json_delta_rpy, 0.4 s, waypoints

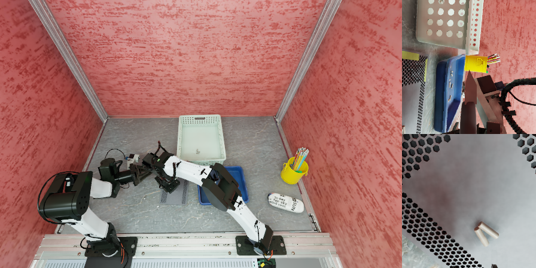R 237 92 39, 3 5 -100, -65 -75 -6, 24. L 296 173 104, 35 -93 -14, 6 -12 99, 10. Camera -133 -58 888, 64 -1 -77, -1 -100 0

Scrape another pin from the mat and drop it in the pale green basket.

{"right": {"position": {"x": -4.3, "y": -9.5, "z": -21.6}, "rotation": {"roll": -3.7, "pitch": 2.4, "yaw": -4.5}}, "left": {"position": {"x": 0.0, "y": 0.0, "z": 0.1}, "rotation": {"roll": 0.0, "pitch": 0.0, "yaw": -0.1}, "grip": 0.00}}
